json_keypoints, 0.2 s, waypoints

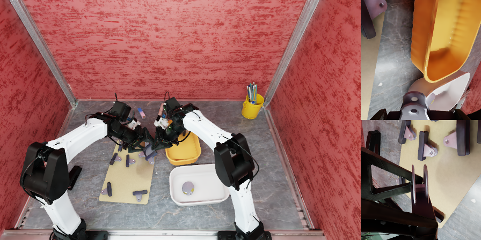R 323 40 156, -20 66 -73, 19 -70 -69, 7. L 345 76 142, 6 -64 -76, 23 -73 64, 59. Camera -128 -62 888, 63 0 -77, 0 -100 0
{"right": {"points": [347.6, -38.5, 242.7, 320.6, 49.6, 164.7, 325.8, 31.1, 146.5]}, "left": {"points": [337.3, 153.5, 233.4, 353.8, 47.4, 167.0, 335.5, 105.2, 116.8]}}

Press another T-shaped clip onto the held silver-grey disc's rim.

{"right": {"points": [344.4, -38.9, 242.9, 318.5, 46.8, 162.5, 322.5, 32.8, 148.7]}, "left": {"points": [339.3, 155.2, 231.4, 356.2, 45.1, 168.1, 334.7, 111.3, 111.1]}}
